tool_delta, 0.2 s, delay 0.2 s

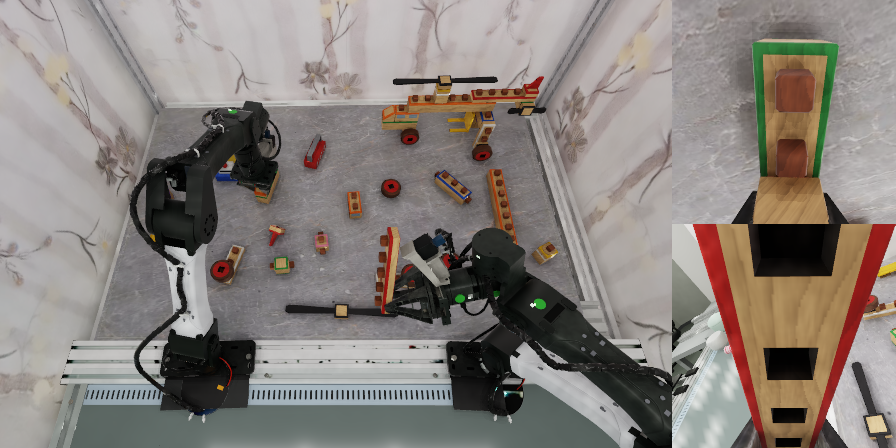R 78 647 192, -97 19 -14, -3 47 88, 31. L -211 830 541, 2 100 1, 97 -2 -24, 31. Camera 879, -2 88 47, 100 2 0

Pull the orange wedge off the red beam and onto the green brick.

R500500500500500500469 L500500497500501499469
